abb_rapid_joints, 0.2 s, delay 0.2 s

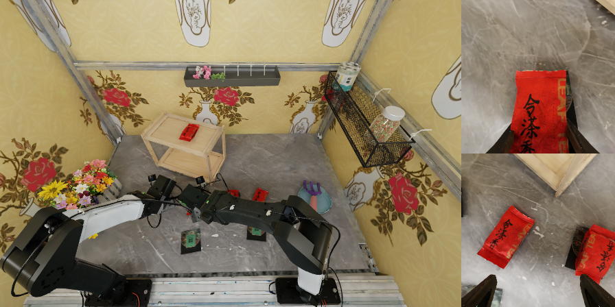R joints 60 107 74 -34 22 34, 271 28 86, 50 12 -86, 33 -94 6, 91. L joints -26 89 42 -21 -23 -43, 308 230 43, 47 21 -85, 37 -93 -2, 47. Camera -60 -61 799, 64 0 -77, -1 -100 -1
T_ROB_R: MoveAbsJ [59.8,106.7,74.1,-34.2,21.6,34.4], vmax, fine, tool0;
T_ROB_R: g_MoveTo 90.7;
T_ROB_L: MoveAbsJ [-26.3,89.4,42.0,-21.4,-23.1,-43.1], vmax, fine, tool0;
T_ROB_L: g_MoveTo 47.4;

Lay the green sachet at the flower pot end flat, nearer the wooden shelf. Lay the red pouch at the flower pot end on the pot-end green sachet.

T_ROB_R: MoveAbsJ [59.6,103.6,73.7,-32.9,21.5,35.2], vmax, fine, tool0;
T_ROB_R: g_MoveTo 90.8;
T_ROB_L: MoveAbsJ [-27.2,94.9,39.9,-12.7,-26.7,-47.2], vmax, fine, tool0;
T_ROB_L: g_MoveTo 43.6;
